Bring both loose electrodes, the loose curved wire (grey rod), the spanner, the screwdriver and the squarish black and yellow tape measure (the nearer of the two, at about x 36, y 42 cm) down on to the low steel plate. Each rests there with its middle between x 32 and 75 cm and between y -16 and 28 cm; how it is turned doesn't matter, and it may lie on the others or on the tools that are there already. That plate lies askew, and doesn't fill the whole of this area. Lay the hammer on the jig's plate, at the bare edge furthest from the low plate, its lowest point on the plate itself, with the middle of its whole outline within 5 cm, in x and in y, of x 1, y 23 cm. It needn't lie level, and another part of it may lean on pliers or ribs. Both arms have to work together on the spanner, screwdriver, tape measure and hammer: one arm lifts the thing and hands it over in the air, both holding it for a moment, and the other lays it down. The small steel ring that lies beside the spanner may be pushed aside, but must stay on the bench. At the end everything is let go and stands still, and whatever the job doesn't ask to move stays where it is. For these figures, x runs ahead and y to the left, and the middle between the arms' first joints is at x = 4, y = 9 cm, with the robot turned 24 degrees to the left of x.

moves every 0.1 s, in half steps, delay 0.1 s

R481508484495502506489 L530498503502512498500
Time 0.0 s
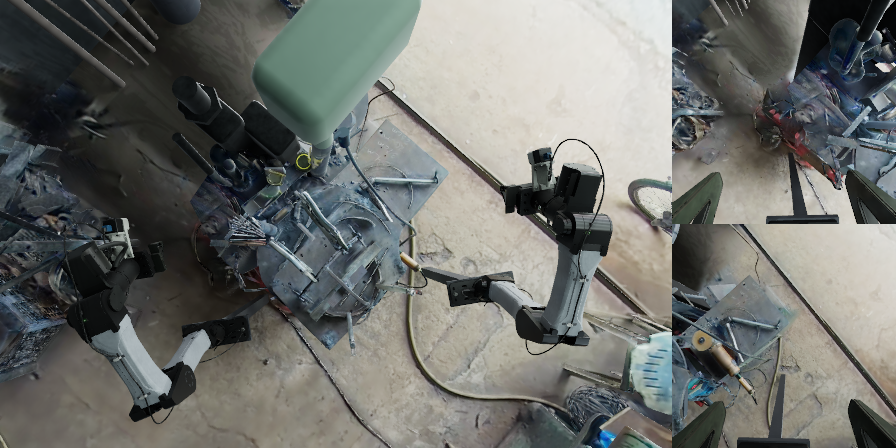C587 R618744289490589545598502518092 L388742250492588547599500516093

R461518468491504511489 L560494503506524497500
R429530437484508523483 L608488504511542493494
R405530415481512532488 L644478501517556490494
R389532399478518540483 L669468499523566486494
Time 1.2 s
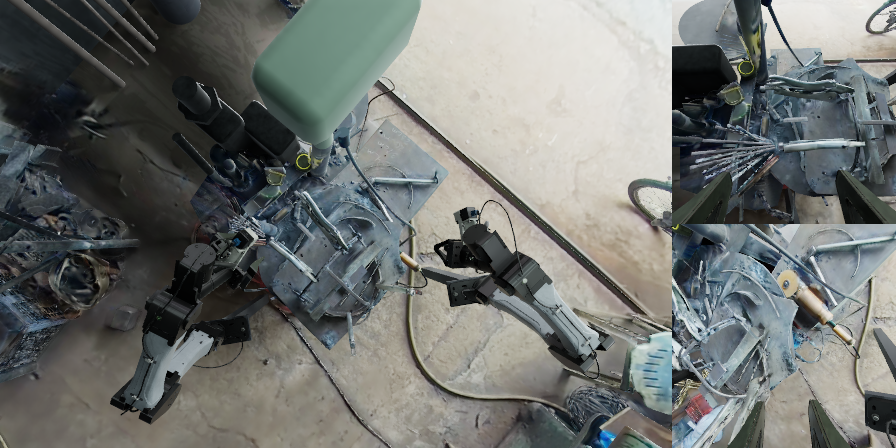C587 R571764249451586516587549500032 L458738249549576544570496429079

R441516438466528525500 L599478491515544493500
R469506465476524516500 L559468493515528491500
R488500483485518509500 L533464495513516491500
R496494498493512505500 L516466497509510493500
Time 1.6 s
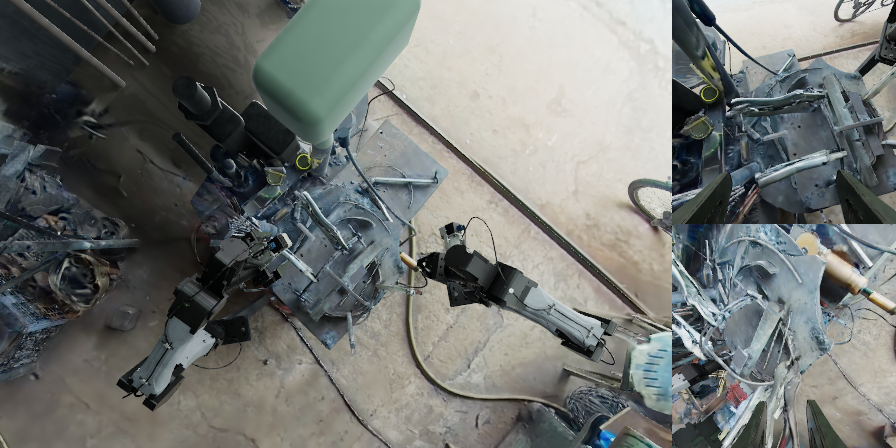C587 R562768240443582508581557484031 L472740248556575535555498416079

R496492500499508506500 L512468499509506493500
R496492502501504506500 L512470499509506493500
R496494502502504504500 L510474499507506493500
R498496500 L508476499507506495500
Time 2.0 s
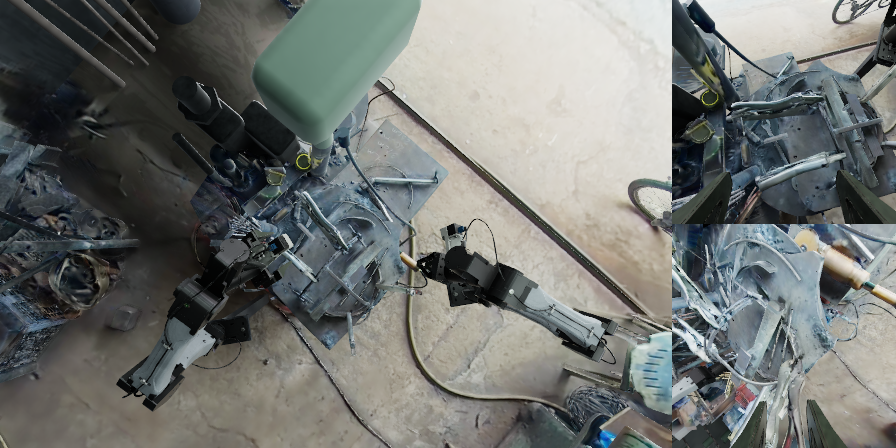C587 R561767239442581509579558480031 L473738248558573536553499415079

L506482499504504496500
L504492498
hold
hold
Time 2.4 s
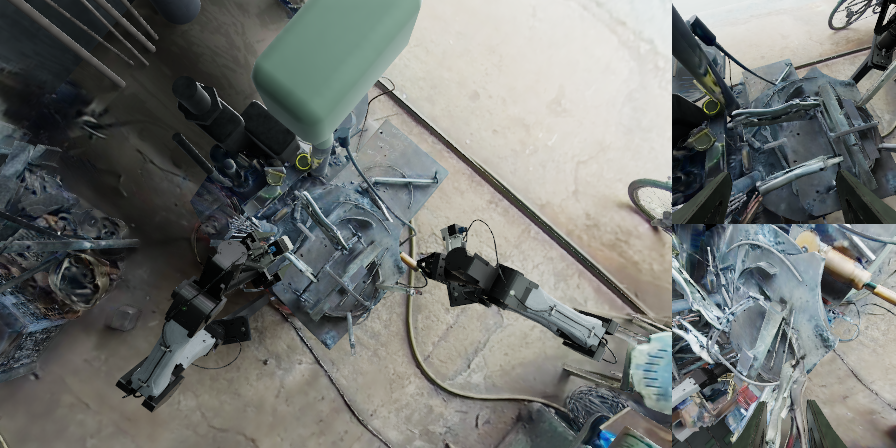C587 R561767239442581510578559479031 L474736248560571536552500414079

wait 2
R490518521501486494500
R478536540501474486500
R459568571502448476494
R442586589505426472494
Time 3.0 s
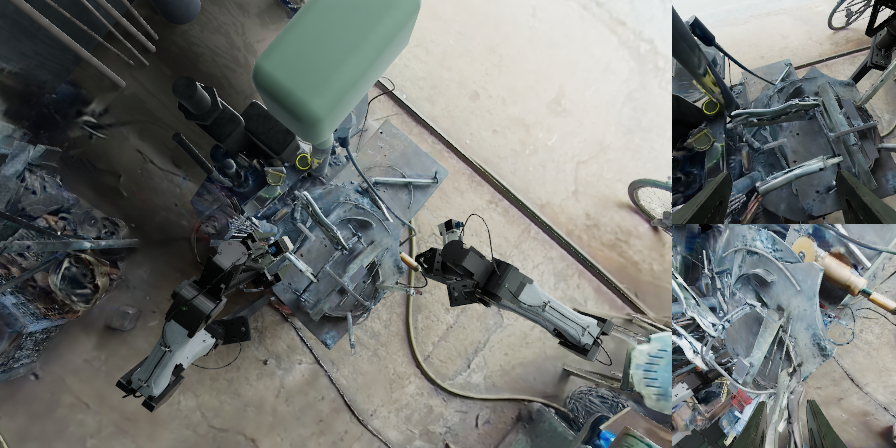C587 R560771244447584507583553482030 L474736248560571536551500414079

R426586604508408481491
R418580609511396489493
R418568603512398501495
R427564592509404507500
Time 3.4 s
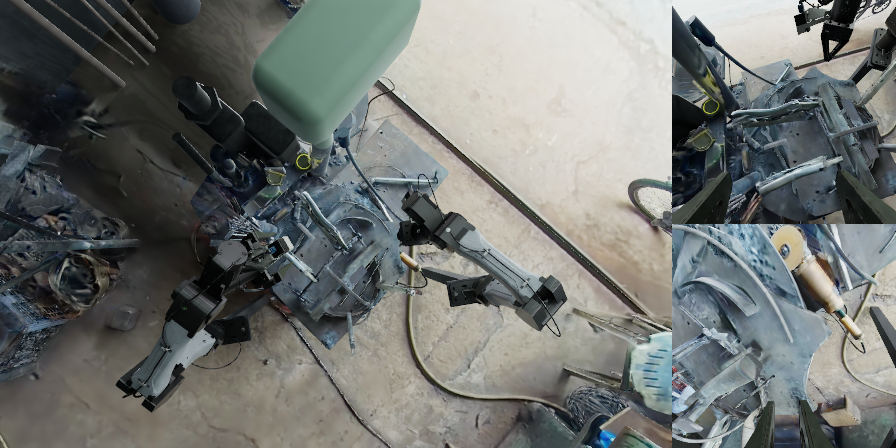C587 R548792263467593485591535521019 L474736248560571536551500414079

R446548567505422511500
R455534552503438514500
R471512531501458514500
R484496519501476514500
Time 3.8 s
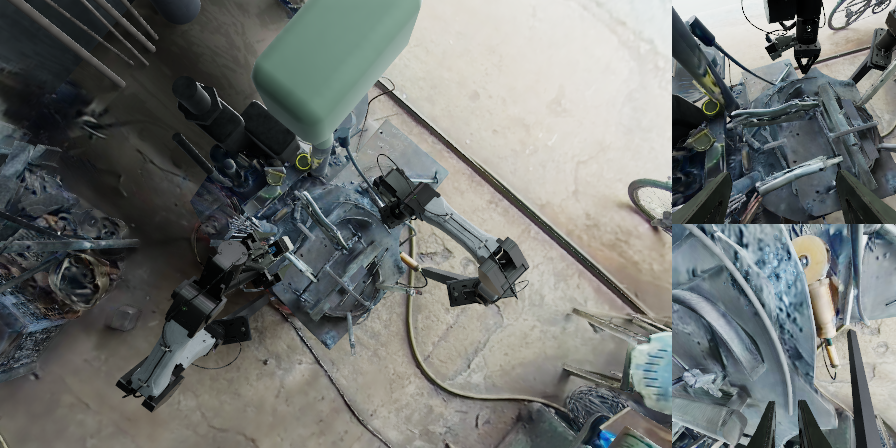C587 R541801271473593477580535548018 L474736248560571536551500414079

R491490511499488512500
R493488509497494510500
R495488508495496508500
R495488508495498508500
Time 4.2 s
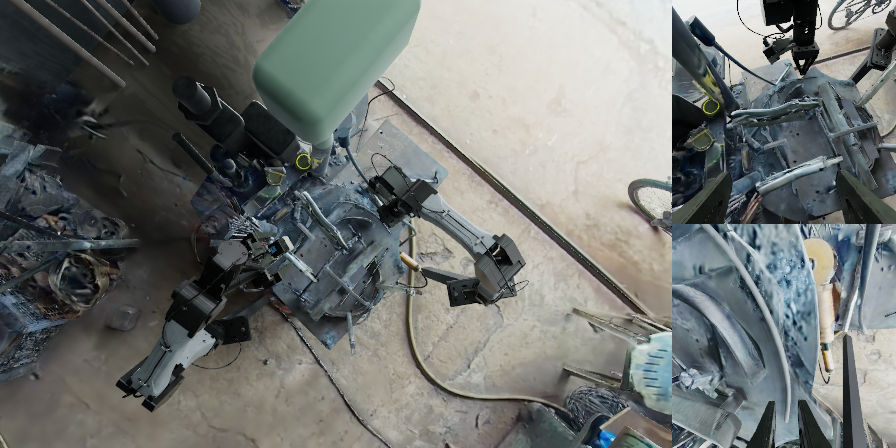C587 R540801272472593476576537554018 L474736248560571536551500414079

R493492507497498506500
R496498504
hold
hold
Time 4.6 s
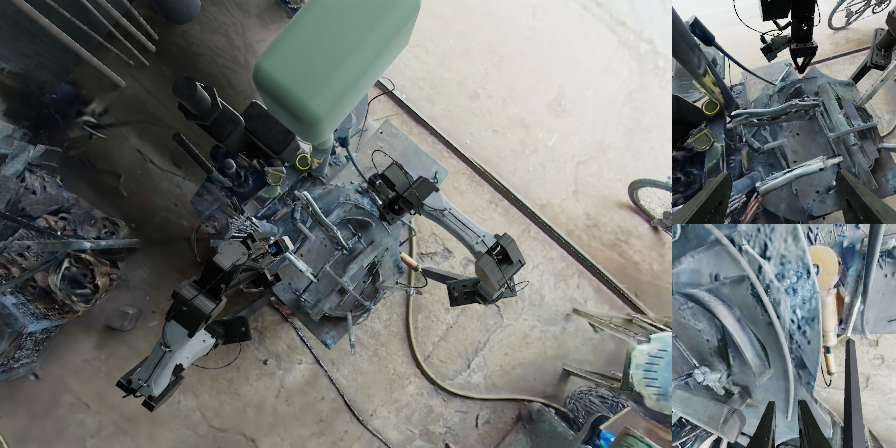C587 R539800273469592475574540554018 L474736248560571536551500414079

hold
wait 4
R487522509496488504500
R474542518493476507500
R466552515489470513500
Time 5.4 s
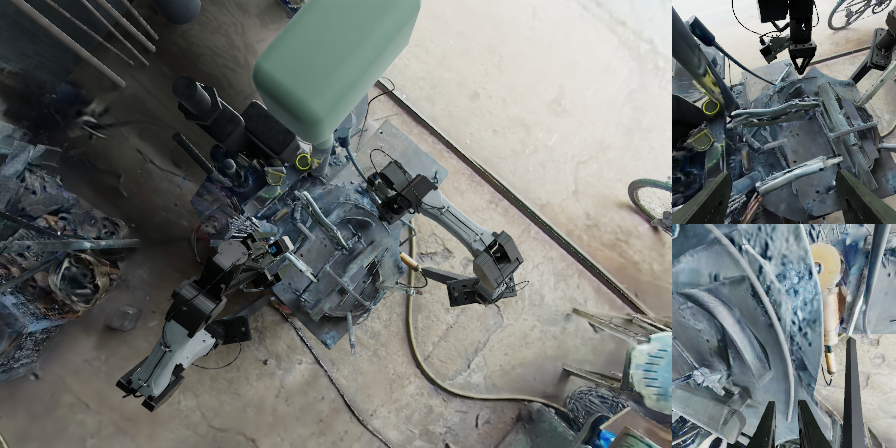C587 R537803275470591472572541556018 L474736248560571536551500414079

R467546507486468517500
R476518500493476515500
R484500499497486512500
R490498495499492508495
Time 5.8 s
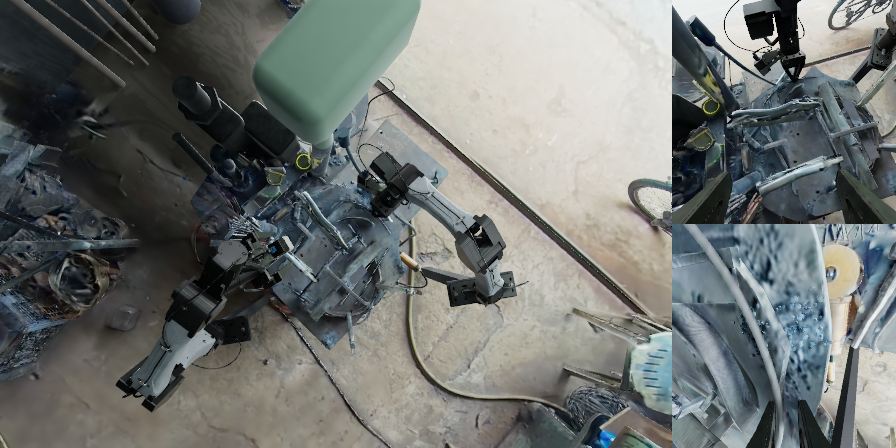C587 R534808276469588463563548561018 L474736248560571536552500414079

R492498495500494504495
R494500495500496504484
R494502495500498502486
R498504496
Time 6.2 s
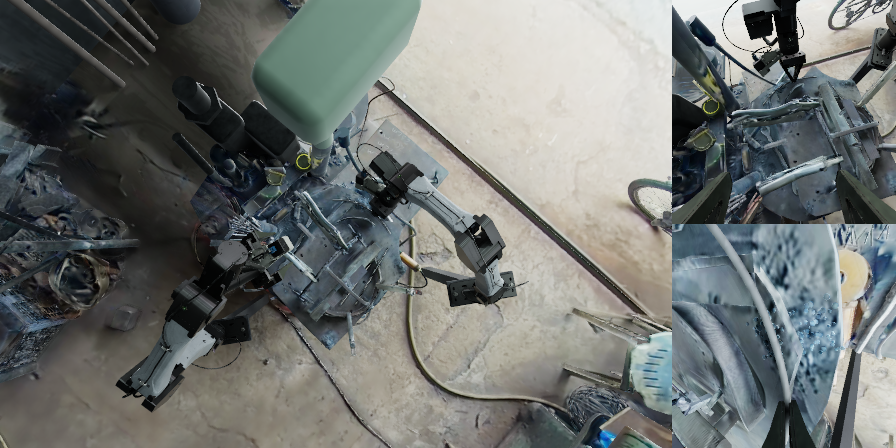C587 R533808276467586462560550562004 L474736248560571536552500414079

R500506496
R500506496
R502506498
R507494489500508498496
R514482479500518496496
R519466472500522496496
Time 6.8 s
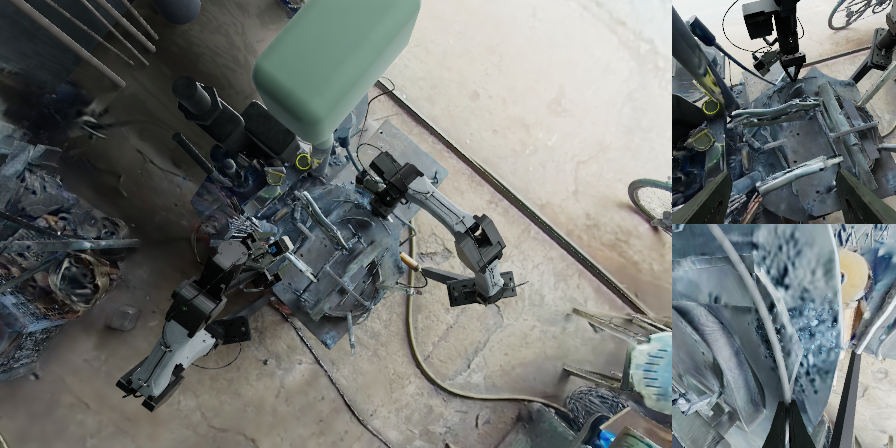C587 R533808276466586463561550561004 L474736248560571536552500414079

R519450464499522494497
R514430479500518496496
R509412487500512498496
R505428494502508502496
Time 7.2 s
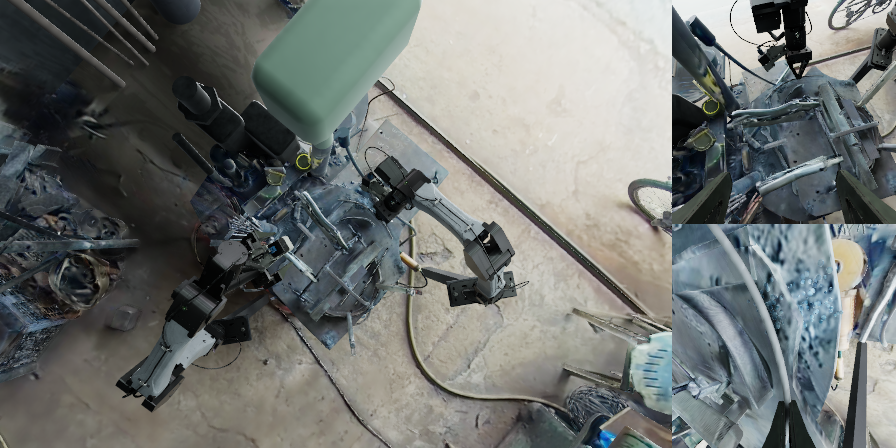C587 R537803271468587463569548554004 L474736248560571536552500414079

R491444507509506507496
R493456507509504507497
R496460504507504507496
R494460503507504507496
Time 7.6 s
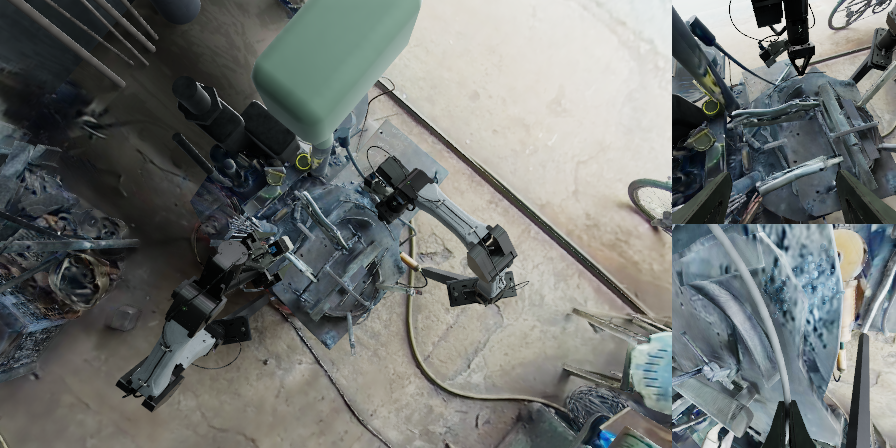C587 R537801272468587463570548553004 L474736248560571536552500414079

R494460503507504507496
R496464504506502505497
R496478502
R498494500
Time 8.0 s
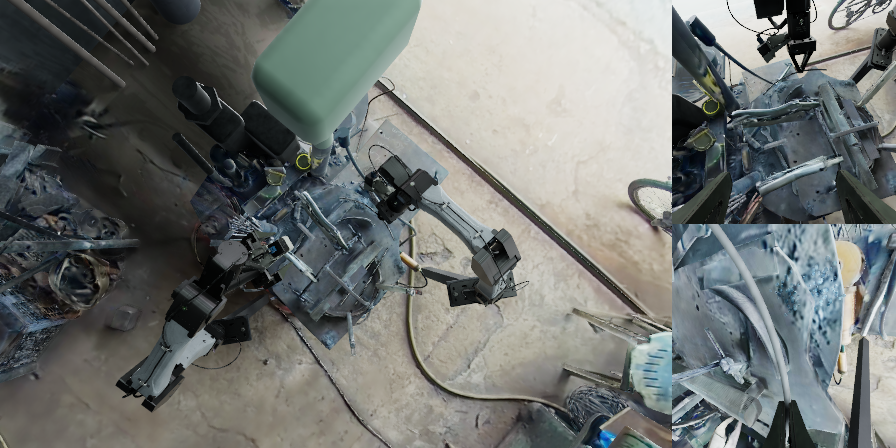C587 R536795273464587467569548554004 L474736248560571536552500414079

hold
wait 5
R521512514501506492497
R543524530502512482497
R576542551503522468497
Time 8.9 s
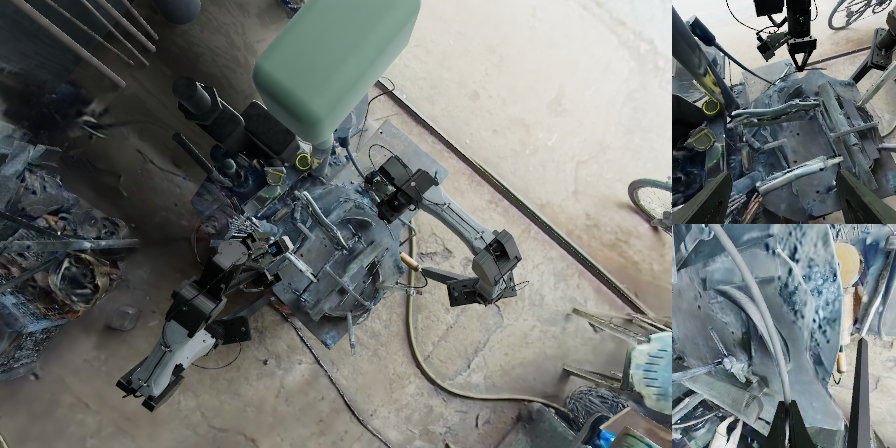C587 R538796273467589468570546554004 L474736248560571536552500414079

R602556570504528456497
R609570578504532452497
R605582576502530452497
R591602585501524462497
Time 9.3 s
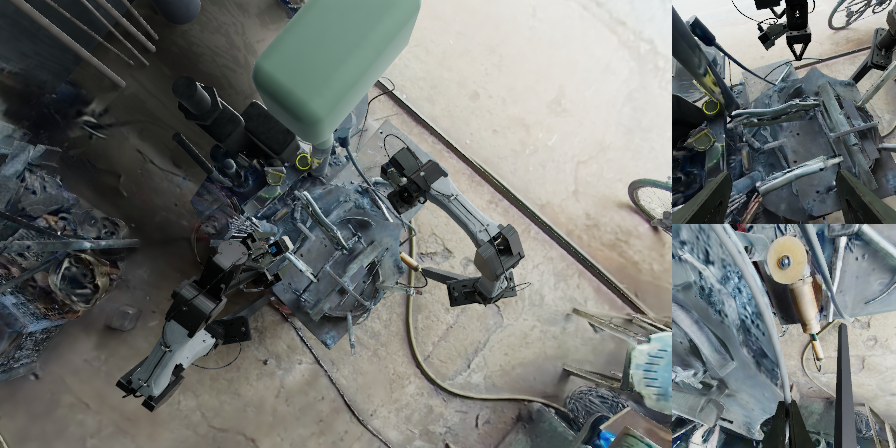C587 R552802283481595474585529544004 L474736248560571536552500414079

R580618596501522472497
R569636605499518484497
R558644608499512494497
R549646603498506502497
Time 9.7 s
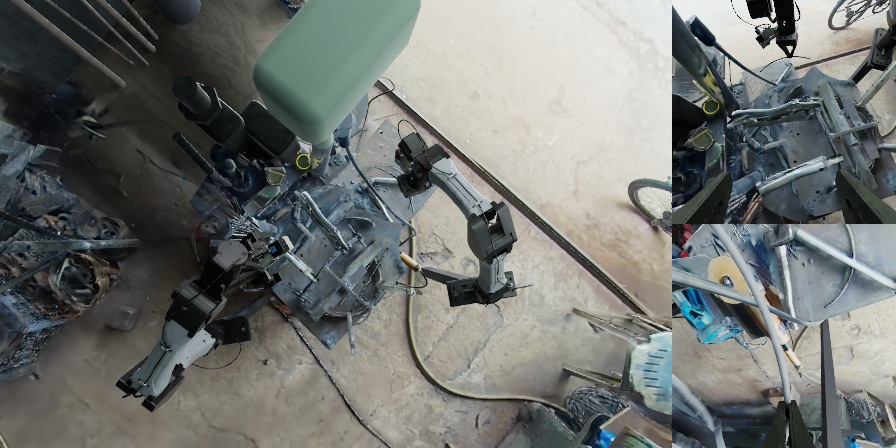C587 R562820298487596476592521533004 L474736248560571536552500414079

R543648600499502508497
R537650596501500514497
R534650589501500516497
R528652587502498520497
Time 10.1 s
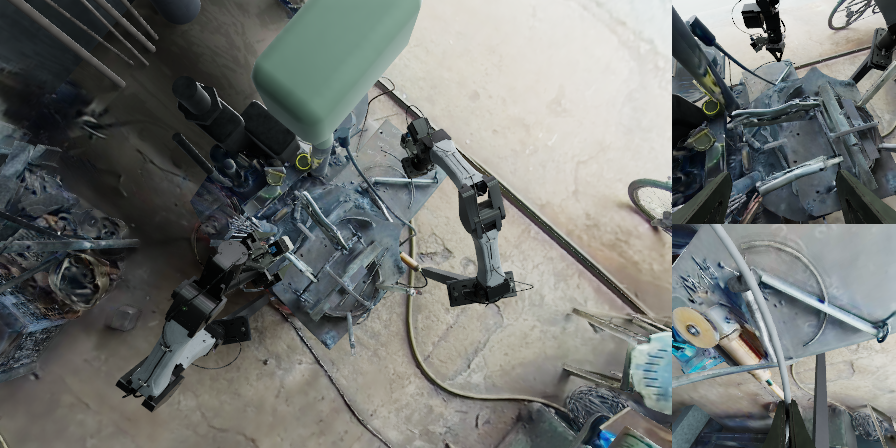C587 R568842315482596479592524530004 L474736248560571536552500414079

R524652585506498521497
R523650580510498521497
R525650575510498519497
R524634562513498513497
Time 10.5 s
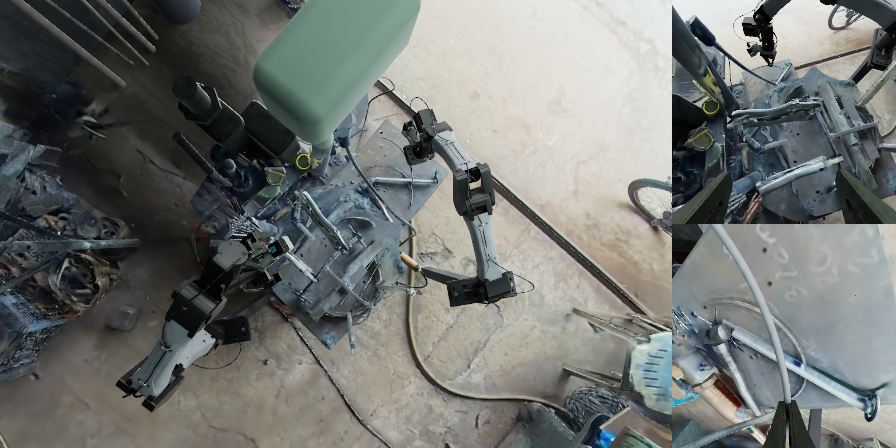C587 R570865331474595486590529532004 L474736248560571536552500414079

R525622551513498509497
R521596534512498505497
R520578524512498503497
R519556510506500501497
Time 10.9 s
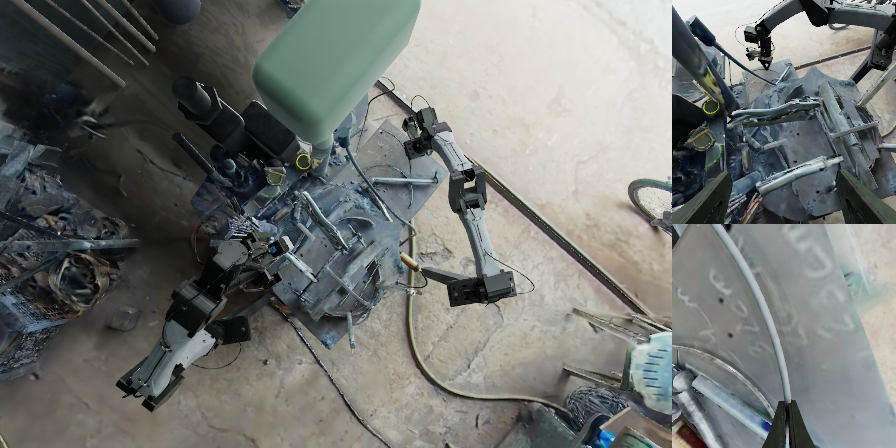C587 R571878339471595494589529534004 L474736248560571536552500414079

R522540500
R522534496498500500514
R523534492498500500514
R523536490496500498510
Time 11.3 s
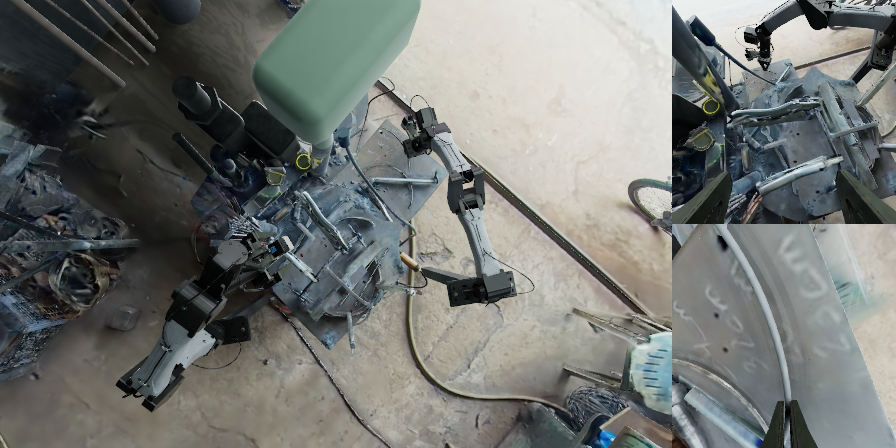C587 R571879341470595496589529535011 L474736248560571536552500414079

R526538484
R522536484
R515524485
R507510493
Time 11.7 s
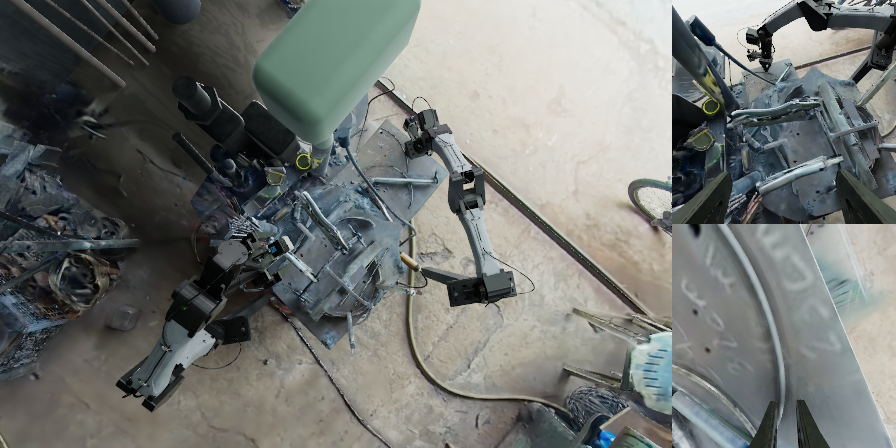C587 R574883340471595495589529534016 L474736248560571536552500414079

hold
R498502496
hold
hold
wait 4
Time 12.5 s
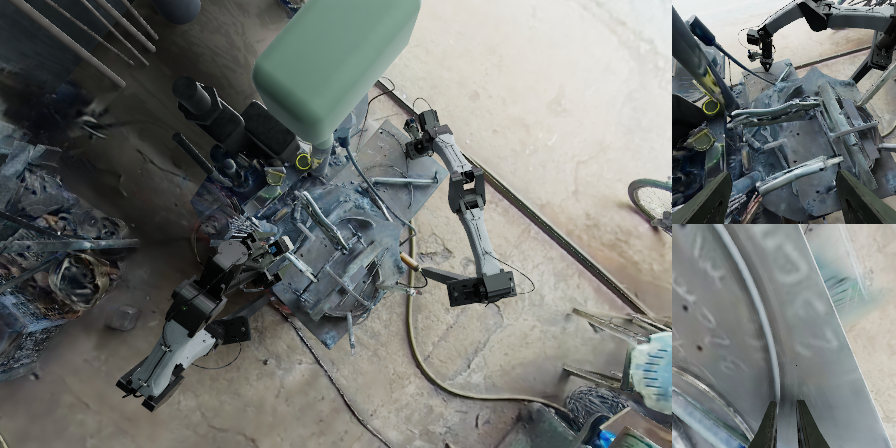C587 R574884340471596494589529534016 L474736248560571536552500414079

hold
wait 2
R504482500
R506466499500502502500
R498438480497506512500
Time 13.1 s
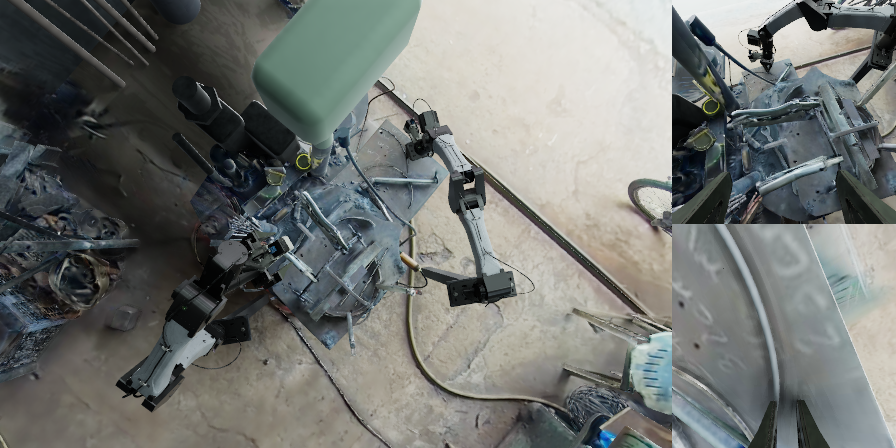C587 R575884338471596493589529534016 L474736248560571536552500414079

R485410470496512520500
R468364455495520534500
R454328454498528546500
R443306447499532554500
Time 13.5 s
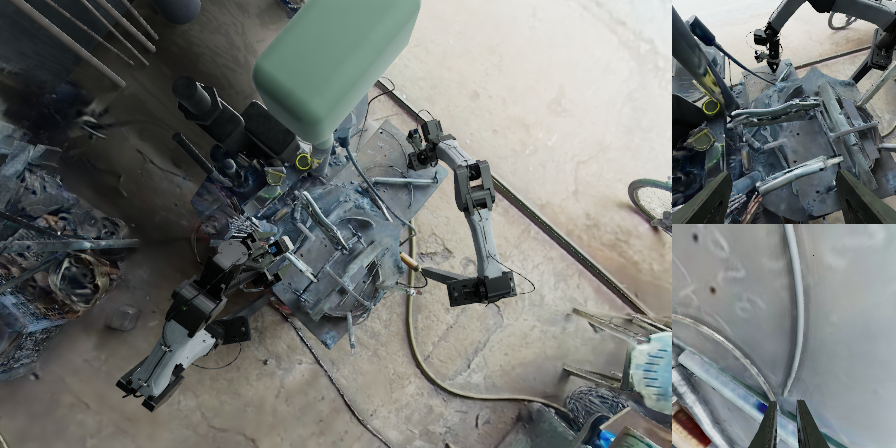C587 R574874324463592489588539527016 L474736248560571536552500414079

R440304436499532558500
R439312422497530558500
R438318412495528560500
R440322408495526560505
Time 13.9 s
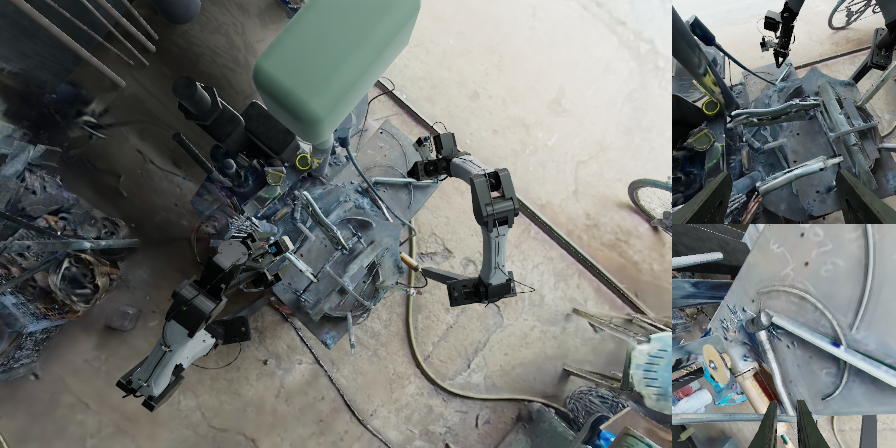C587 R568848311440580500579559515016 L474736248560571536552500414079

R439322402494522562505
R440324392492518562505
R442328386493514560500
R445338378491510557500
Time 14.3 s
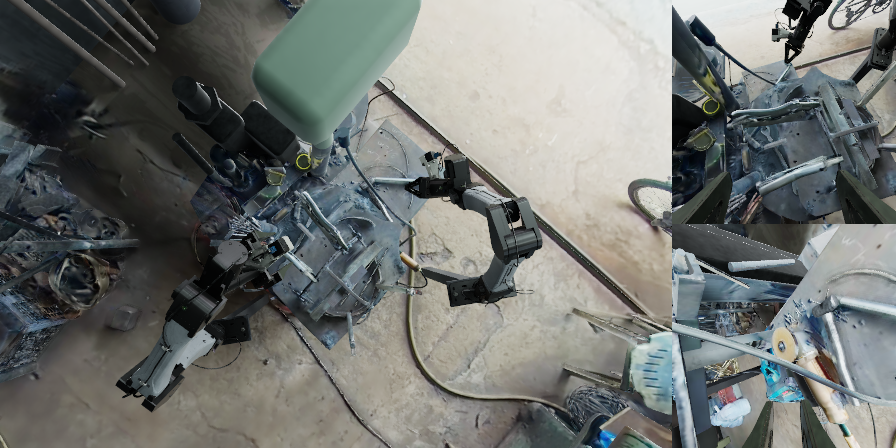C587 R561823295421560512561578511023 L474736248560571536552500414079

R448346371489506557500
R450376365481498549500
R452404363474494540500
R454444369472490524500
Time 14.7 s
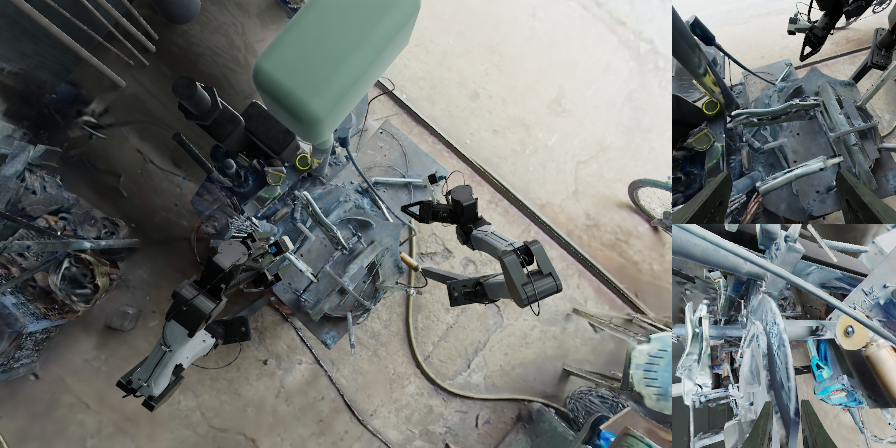C587 R553803275408537513539591513023 L474736248560571536552500414079

R455466375471490513500
R464484408478494504500
R472490437484498501500
R482490474492502501500
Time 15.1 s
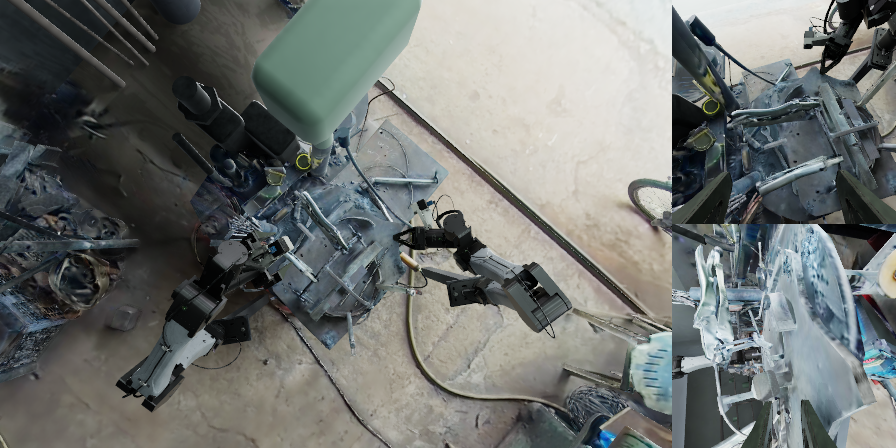C587 R546801255406535501535594503023 L474736248560571536552500414079

R489488493498504502500
R494484503500506504500
R494484501
R494482501
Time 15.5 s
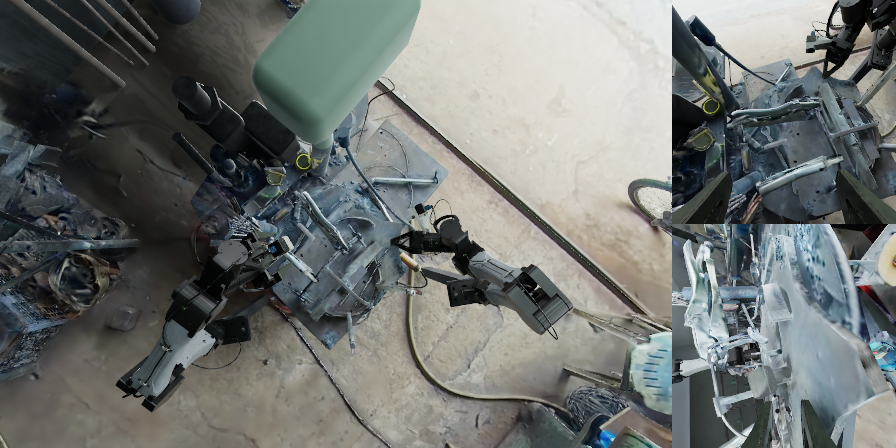C587 R546802255407536502536593500023 L474736248560571536552500414079

R494482501
R496486502
R496490502
R498494500
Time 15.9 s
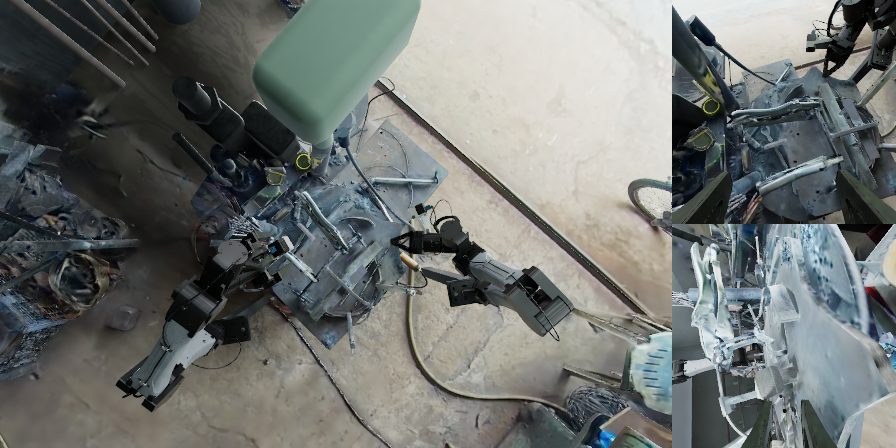C587 R545800255406535503535594501023 L474736248560571536552500414079

R498496500
hold
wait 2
R498500482
R495500463498498502500
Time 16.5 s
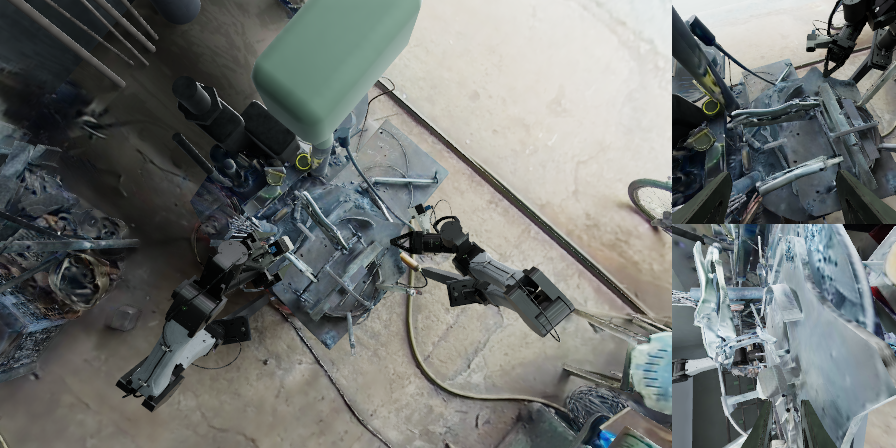C587 R545799254406534503534594501023 L474736248560571536552500414079

R496504453494500501500
R498508454492502501500
R497512472490504497500
R495514489492504495500
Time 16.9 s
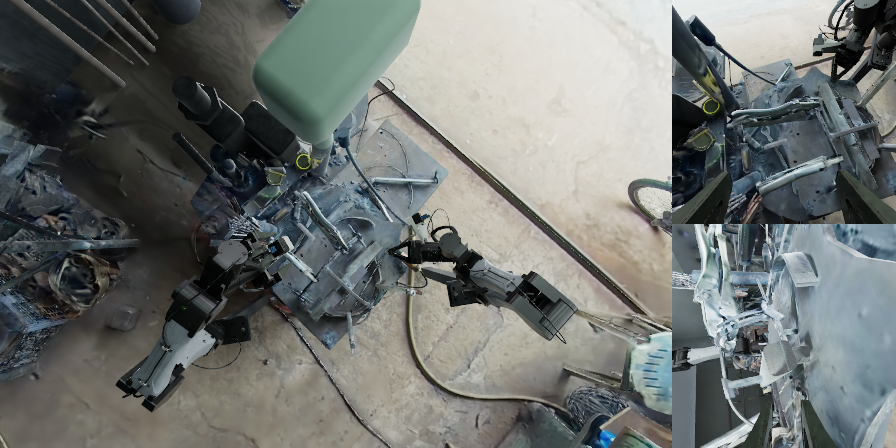C587 R543799246405531499531595502023 L474736248560571536552500414079

R494512501494504495500
R492512503494502495500
R494512503496500496500
R493506505
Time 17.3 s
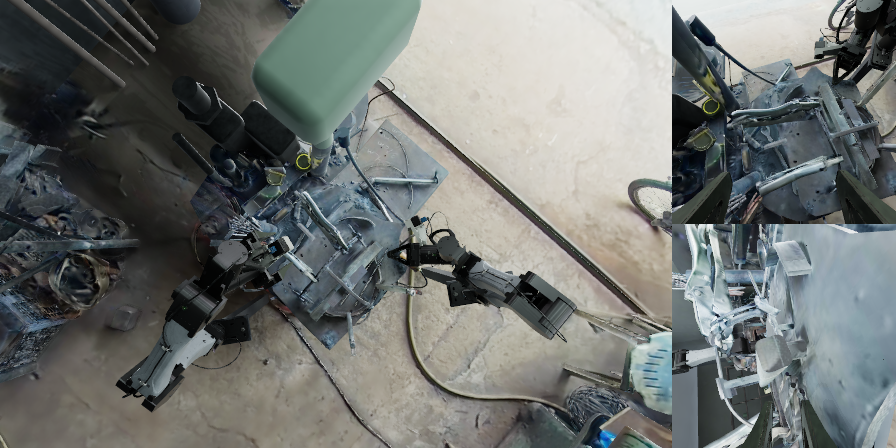C587 R543800245406533499533594499023 L474736248560571536552500414079

R493502507
R493502505
R493500505
R493500507
R493498505
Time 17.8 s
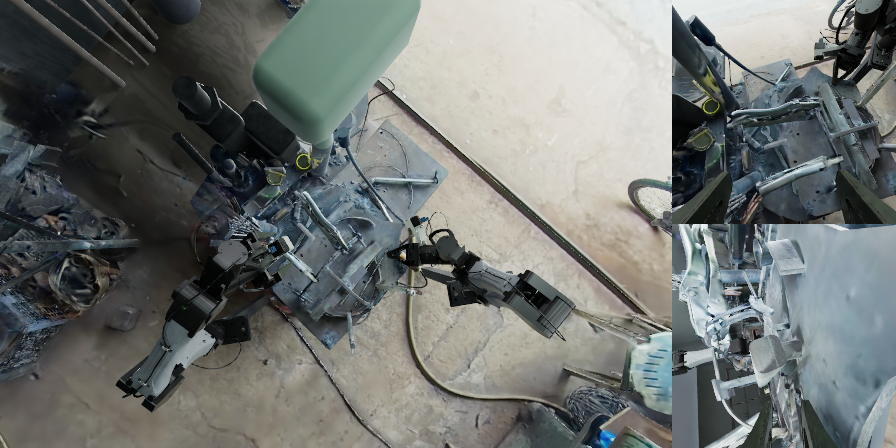C587 R542800245406533499533594499023 L474736248560571536552500414079

R496500504
hold
hold
hold
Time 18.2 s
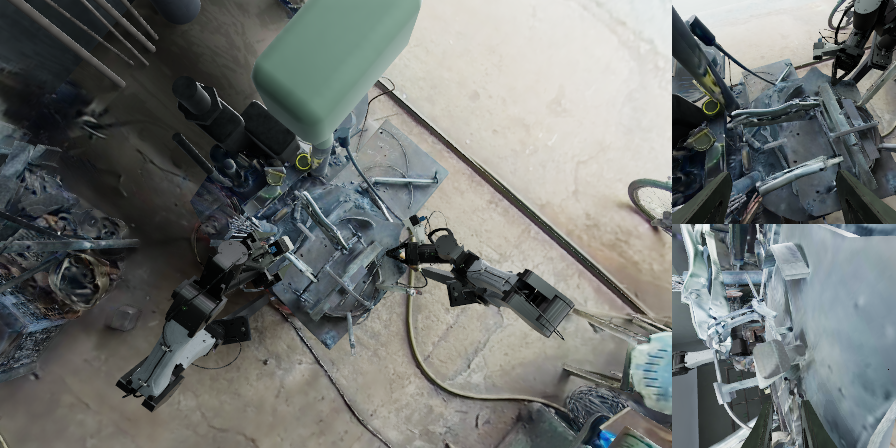C587 R542800246406533499533594499023 L474736248560571536552500414079

hold
R496504500
R492504499498498498500
R490504499
R488500499500496498500
R490504497
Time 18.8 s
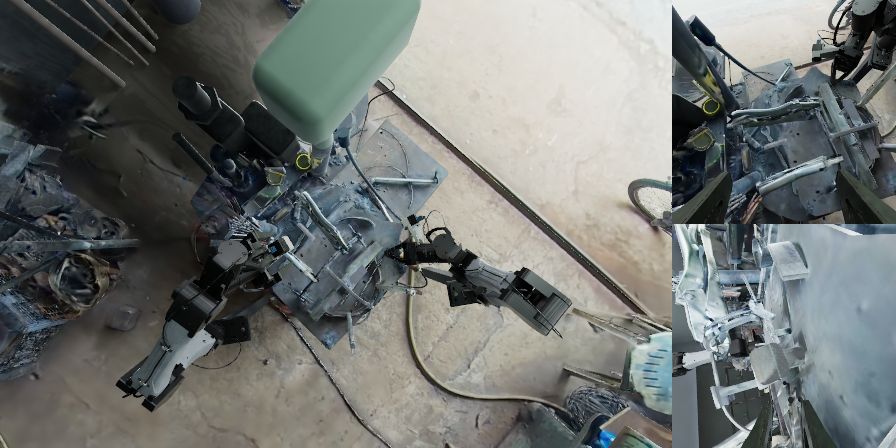C587 R540801246406535498535594498023 L474736248560571536552500414078

R490502497
R492502497500498500500
R492500499
R492498501500498500500
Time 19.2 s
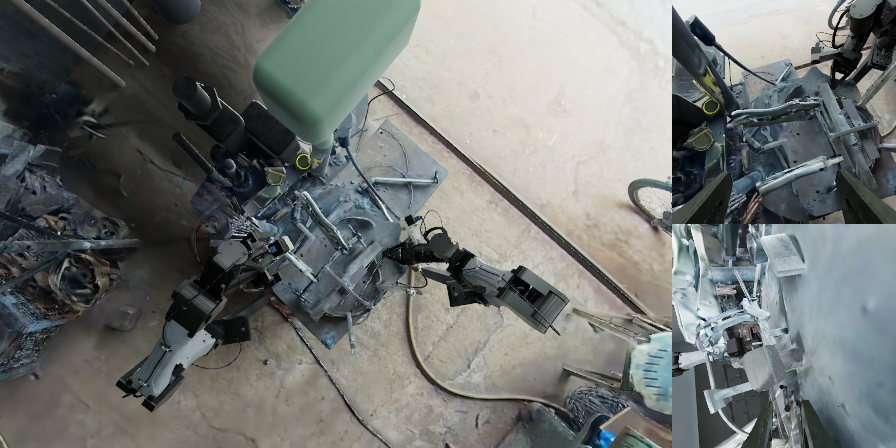C587 R539802245407536496536593498023 L474736248560571536552500414078

R492498499
R494496499
hold
hold
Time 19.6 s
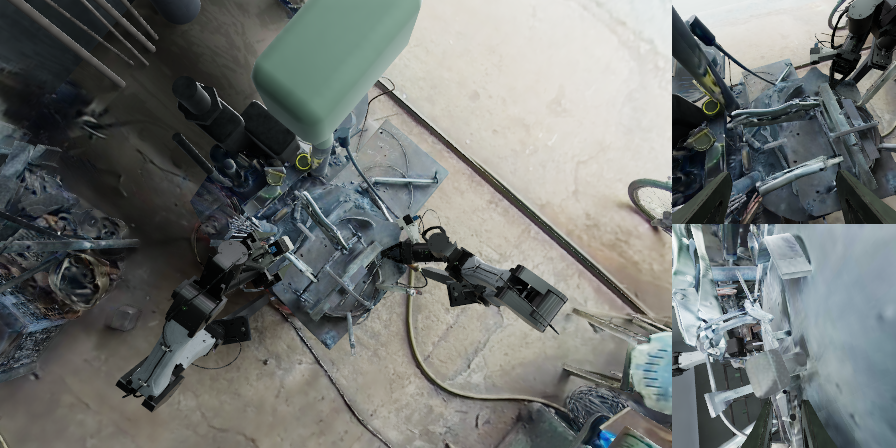C587 R538801246407536496536593498023 L474736248560571536552500414078

hold
R500502498500498500477
R500502498500498500477
R500500498500500500493
R502504498
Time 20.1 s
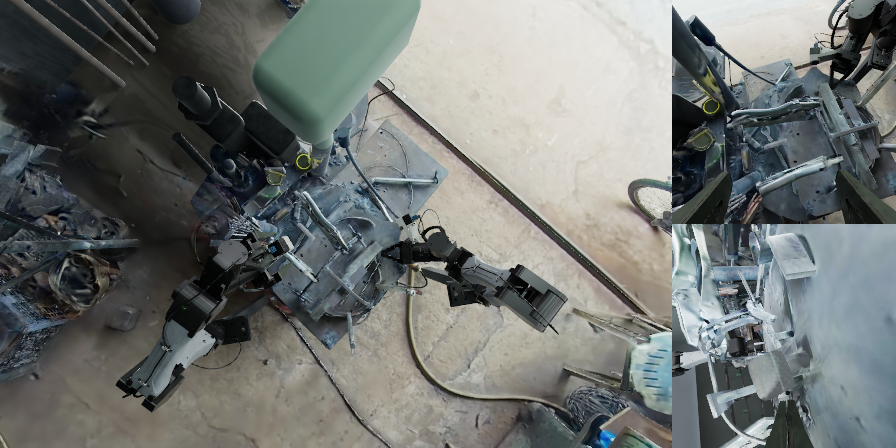C587 R538801246407535495535593498003 L474736248560571536552500414078

R502504498
R502504498
R502504498
R502504498
R506500501502500500498
R510496501504502502498
R516492503504504504498
R522486504506506505498
R527484517495508508498
R531482529485510511498
